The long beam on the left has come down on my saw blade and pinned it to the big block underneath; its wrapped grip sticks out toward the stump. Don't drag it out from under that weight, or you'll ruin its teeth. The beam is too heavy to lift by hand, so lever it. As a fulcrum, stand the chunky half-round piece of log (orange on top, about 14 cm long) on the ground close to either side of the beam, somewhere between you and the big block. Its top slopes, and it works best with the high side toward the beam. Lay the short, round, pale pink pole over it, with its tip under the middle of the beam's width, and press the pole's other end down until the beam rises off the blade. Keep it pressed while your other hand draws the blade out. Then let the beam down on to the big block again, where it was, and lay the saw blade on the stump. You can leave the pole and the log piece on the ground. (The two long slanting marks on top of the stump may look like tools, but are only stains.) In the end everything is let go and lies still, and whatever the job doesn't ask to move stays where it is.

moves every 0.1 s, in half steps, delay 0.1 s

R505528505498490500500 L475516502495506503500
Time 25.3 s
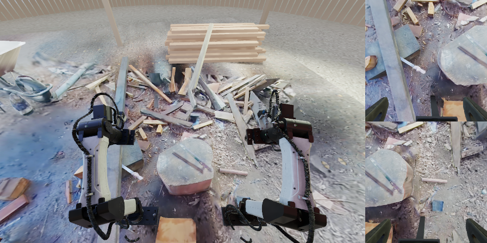C549 R586645342499588547600501500094 L427645342499590544600501500094

R508554510496480497500 L449532503491514506500
R512576514496472497500 L428548505486520508500
R507546516503476496500 L452540507489522504500
R506540521509472496500 L457538510493528505500
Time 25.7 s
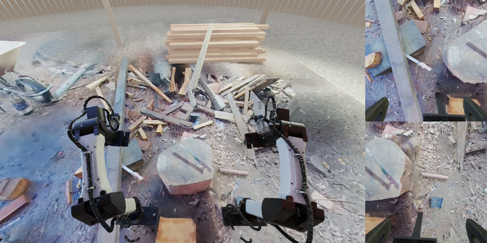C549 R588657342496592539600501508094 L417651342496593537600505499094

R507542526509468496500 L455536510495530505500
R510564524505464497500 L437544509491530506500
R507542520507472497500 L453536510493526505500
R506546523507470497500 L455538512493528505500
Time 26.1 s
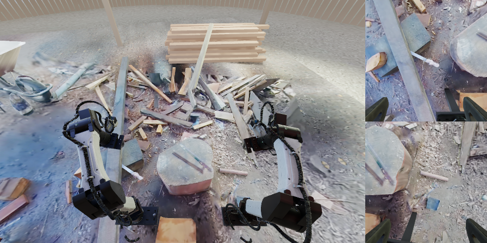C549 R589665343493592538598500519094 L409656342496594533599507491094

R507556528504468499500 L452538509493530505500
R511574527500466498500 L435546508491530506500
R508556522500472500500 L454538508491526504500
R508554524502470498500 L453536510493526505500
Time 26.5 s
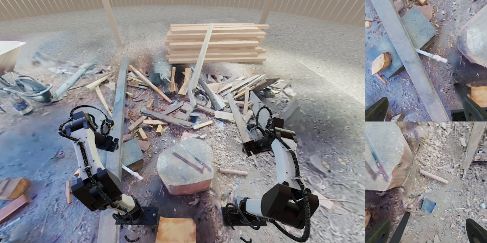C549 R591676346489593534594499534094 L398663343497596527597509479094

R508558524504468499500 L448534509493528507500
R510576522500466500500 L430542507490528508500
R507560518500474500500 L444532508493522507500
R506556521502472500500 L442526508494524511500
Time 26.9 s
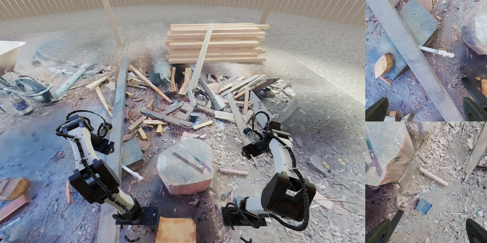C549 R593685348486594531590498544094 L391669343498597522595508470094

R506560521504470499500 L436524506492526513500
R509578520500466500500 L420532506489528514500
R506562513500474502500 L436528503490522510500
R507558518500472502500 L437532501488522510500
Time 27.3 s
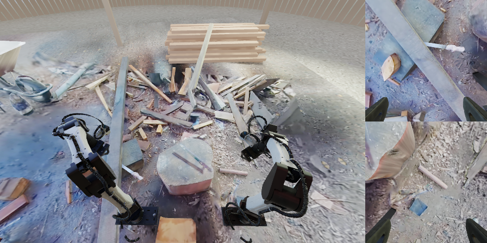C549 R594695350484595527583498556094 L382675345497598519591510461094

R509560520502470500500 L435530502488524512500
R509578518498466500500 L420536504487526514500
R504562509498474502500 L439532499488520510500
R504562509498472502500 L438534497488522510500
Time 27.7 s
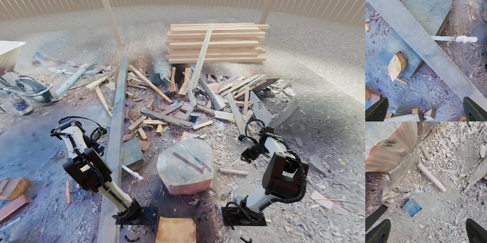C549 R596705353482596523575498566094 L372681346494599514587512452094

R508564512500470502500 L433532498488524510500
R510582512496466501500 L419538499486526512500
R505562507498474502500 L438534497486520508500
R506558509498474502500 L440536495484520507500
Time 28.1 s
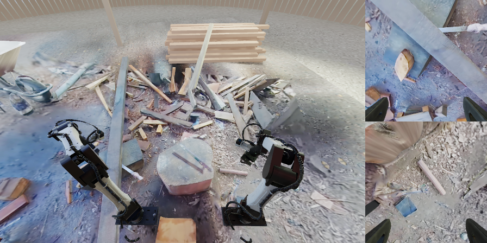C549 R598718354480596518564499577094 L360688347490599510581514443094

R510560514498472500500 L438536495484522509500
R512580512494468499500 L423542496482524511500
R510560512496474499500 L441536491484520507500
R515554517500474498500 L439538489482520507500
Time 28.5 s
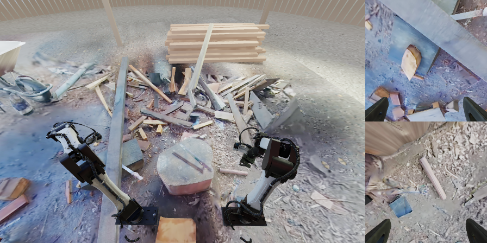C549 R598729355478597512553502585094 L351693348487599506575514435094

R520554522501472496500 L437538490482522507500
R522572522497468495500 L424544494482524509500
R516558511494476497500 L445540488483520503500
R515560507494476497500 L446544484481520503500
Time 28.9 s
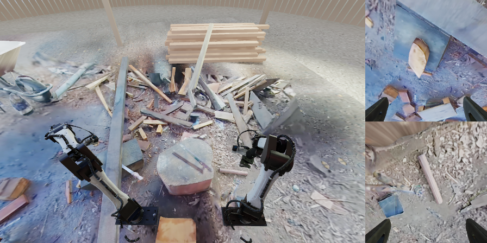C549 R600739358478597508542502591094 L341699349482598503568514428094

R517562509496474497500 L441544487481522505500
R518578513494470497500 L431550487479524506500
R513560505494476497500 L457544480478518500500
R512562502494478497500 L464554475476516498500
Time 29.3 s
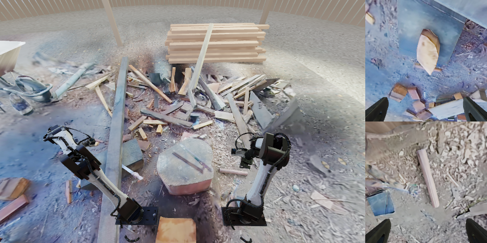C549 R602748360479598505532502595094 L331704351476597502561516423094

R511566504494476497500 L466560473476516498500
R511576506494476499500 L464564477478518498500
R509586498492478499500 L470580474478514496500
R505582495492480499500 L478586474479512492500
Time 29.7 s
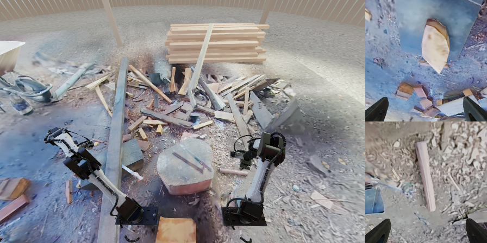C549 R604758362480598502523502597094 L323711352472596499555515418094

R507576497492482499500 L486580477481510492500
R505552497494486499500 L494556479483508493500
R503542494494488501500 L507550473483504491500
R501536492494490501500 L509544473485502491500
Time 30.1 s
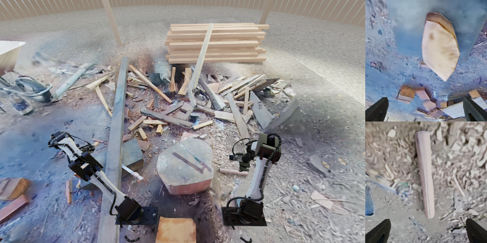C549 R605769363482598500515503599094 L318722353471596497552513415094

R499540492494490501500 L509546475487502492500
R497542485491490502500 L508548477487502492500
R495536485491492502500 L506546479489502492500
R496532487491494502500 L504542480489502494500
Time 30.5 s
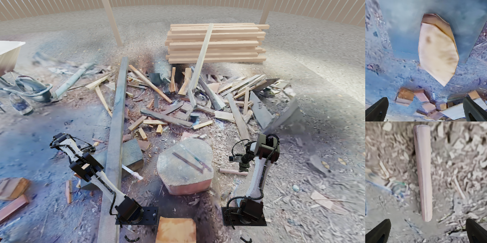C549 R606773364482598499512503599094 L319725352473596495552511415094

R496528487491494502500 L501538482491502496500
R497528485491494502500 L499538484492502497500
R495528483491494502500 L497536485492502497500
R493524480491494502500 L497532485492502497500
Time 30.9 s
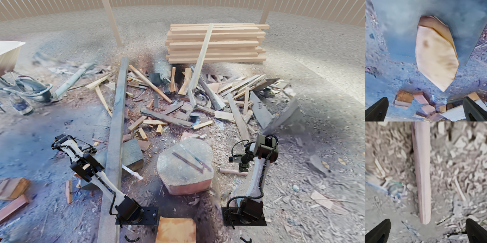C549 R607776364483599499510503599094 L319728352474596495552509415094

R493520482491496502500 L499530484492502497500
R495514485491496502500 L499524484492502497500
R495512485491498502500 L499516484492502497500
R493512482491498504500 L499514484492500497500
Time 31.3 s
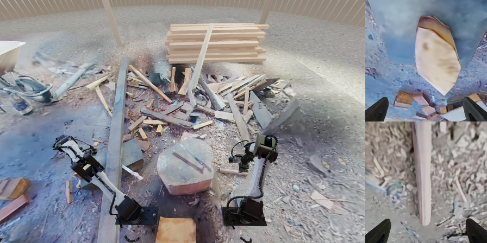C549 R607777364483599499509502600094 L319730352474596495551509415094

R491512480491498504500 L501516484492500497500
R492514478491498504500 L501518482492500497500
R491514480491498504500 L501518482492500497500
R489512480491498504500 L501518482492500497500
R489512480489498504500 L501520482492500497500
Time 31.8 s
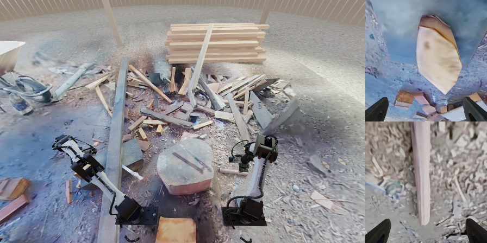C549 R607777365483599499509502600094 L318730352473596495551510415094

R489512480489498504500 L503518482493500495500
R492514478489498504500 L505512485493502495500
R490514476489498504500 L506506489494502497500
R490514476489498504500 L506504491494502497500
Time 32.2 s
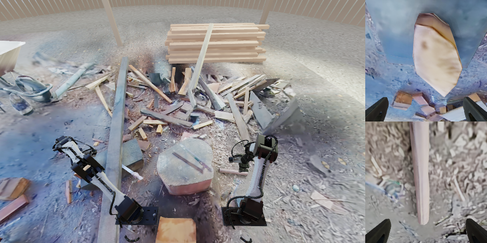C549 R607777365484599500509502600094 L318732351474596494552509415094

R490514476489498504500 L506504491494502497500
R490514476489498504500 L508504491494502497500
R490514476489498504500 L508504491495502495500
R490514476489498504500 L508504491495502495500
R490510478489498504500 L507504493495502495500
R491504482491500504500 L508504491495500495500
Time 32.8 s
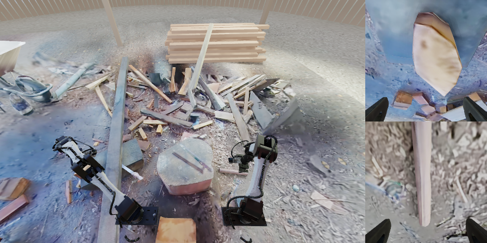C549 R607779364483599498509504600094 L318732351473596493551508415094

R494498487493500503500 L507504493495500495500
R494498489 L507504493495500495500
R494498489 L508504491
R494498489 L508504491495500495500
R494498489 L507504493495500495500
R494498489 L507504493495500495500
R496498491 L508504491495500495500
